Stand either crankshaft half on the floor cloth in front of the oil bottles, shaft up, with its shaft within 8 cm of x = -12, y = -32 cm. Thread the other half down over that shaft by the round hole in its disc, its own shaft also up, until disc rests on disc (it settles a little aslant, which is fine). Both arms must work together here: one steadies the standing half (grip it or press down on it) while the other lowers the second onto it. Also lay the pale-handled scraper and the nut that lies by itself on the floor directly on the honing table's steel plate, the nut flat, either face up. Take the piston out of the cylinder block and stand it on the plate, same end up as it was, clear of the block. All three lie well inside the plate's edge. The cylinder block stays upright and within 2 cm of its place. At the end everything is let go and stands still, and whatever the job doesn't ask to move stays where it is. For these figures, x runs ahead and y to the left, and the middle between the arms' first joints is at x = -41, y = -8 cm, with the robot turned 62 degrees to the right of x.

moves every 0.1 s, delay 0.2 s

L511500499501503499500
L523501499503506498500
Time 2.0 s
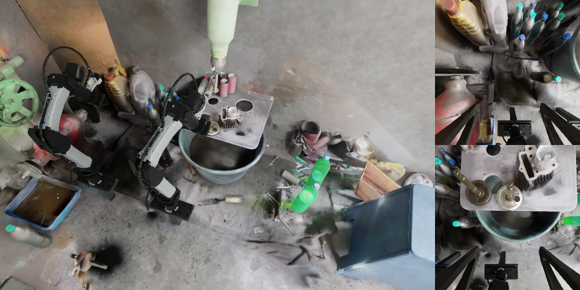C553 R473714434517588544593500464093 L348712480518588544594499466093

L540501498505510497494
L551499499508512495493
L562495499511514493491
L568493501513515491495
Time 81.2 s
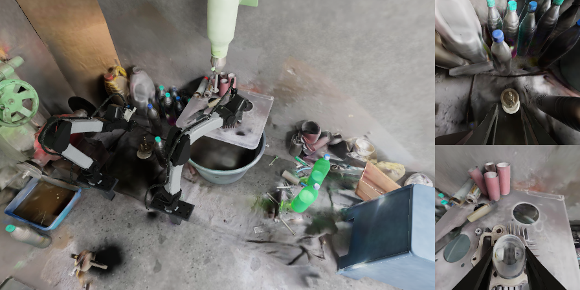C553 R515722478509555583599501489047 L375767494533569564587504451036

R486475476499510502490
R480486462498519504490
R472490449499528504490
R472481446502533500490
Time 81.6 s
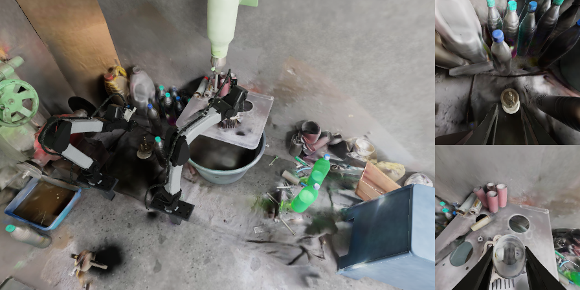C553 R512715473517556581598501479047 L375767494533569564587504451036

R473481451504536498490
R475489456504537498490
R475504471503537500490
R477513482502536500490
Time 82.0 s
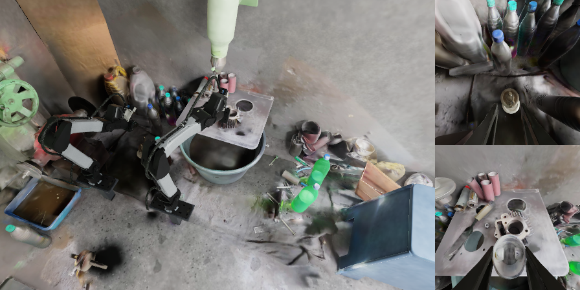C553 R500713460537556574589501455047 L375767494533569564587504451036

R481518494501536500490
R485518499501537499490
R490517503502538498490
R493522505501538498490
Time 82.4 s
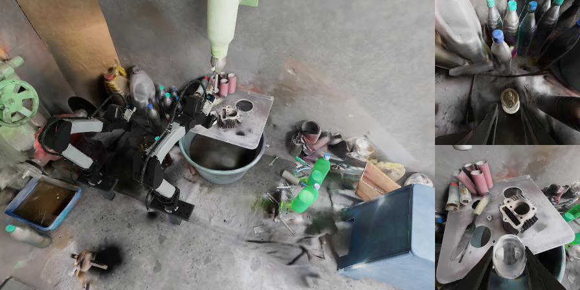C553 R485722461555559559572501431047 L375767494533569564587504451036

R501524505501530497490
R507519505502522496490
R515509506504515496490
R518509510504510496490
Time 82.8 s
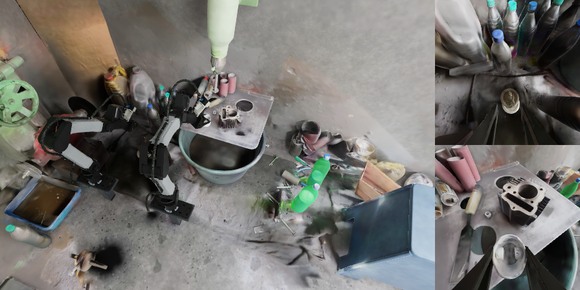C553 R481733466566561544557498418047 L375767494533569564587504451036

R516510509502506496490
R513510507501505497490
R511506501501504497490
R510504498501504497490
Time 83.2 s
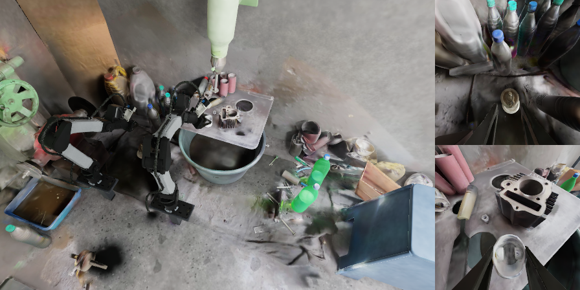C553 R483739471568560542552500415047 L375767494533569564587504451036

R509505496501504497490
R509506495500504497490
R509503495500504497490
R509500495500504497490
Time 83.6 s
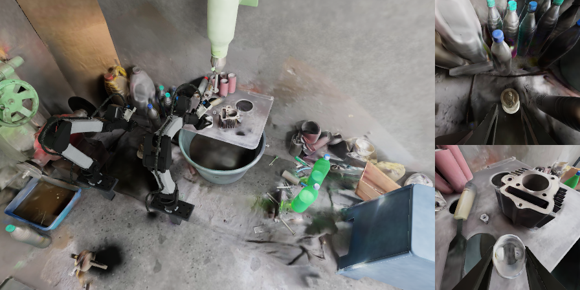C553 R484742471569559543552501415047 L375767494533569564587504451036

R508497495499504497490
R508497494499504497490
R508497494499504497490
R508497494499504497490
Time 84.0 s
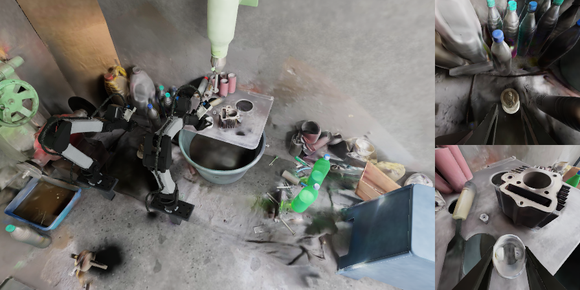C553 R484742472569558543552502415047 L375767494533569564587504451036

R508497494498504497490
R508498493498504497490
R508498493498503497490
R508497493498503497490
R508497493498503497490
R507497493498503498490
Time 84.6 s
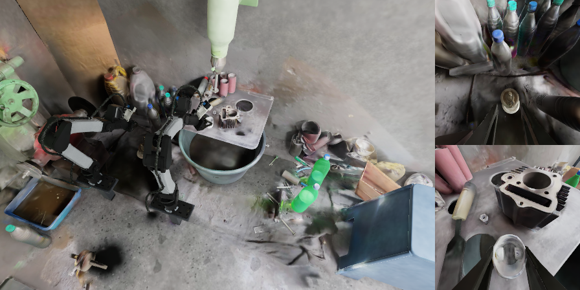C553 R484742472569558543552502415047 L375767494533569564587504451036

R507497493498503498490
R507497493498503498490
R507497493498503498490
R507497493498503498490
R507497494498503498490
R506497494498503498490
R505497494498503498490
R505497494498503498490
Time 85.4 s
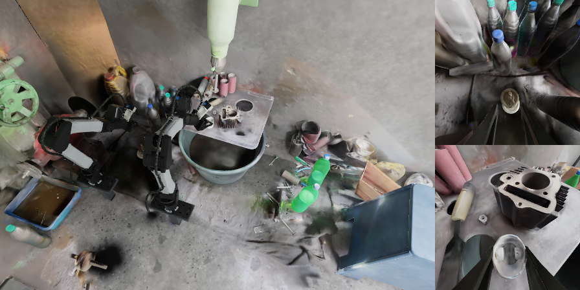C553 R485742471570558542551501414046 L375767494533569564587504451036

R505497494498503498490
R505497494498503498490
R505497495498502498490
R504497496
R504497496
R504497496
R503499496
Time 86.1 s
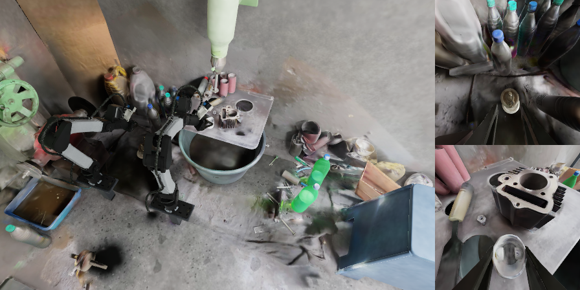C553 R485742471570558542551501414046 L375767494533569564587504451036

R503501496
R503500496498501499519
R503500497499501499519
R498492494499501498518
R494484491
R488476487
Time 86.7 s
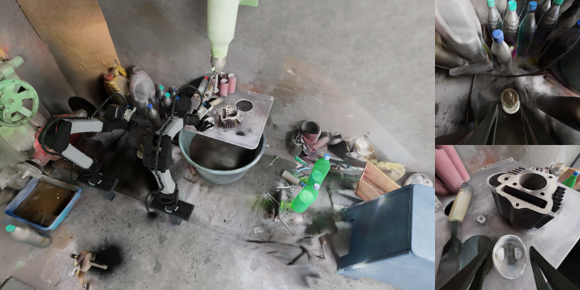C553 R485742471570558541550501414064 L375767494533569564587504451036

R483466484
R479459479
R479459474
R478462467
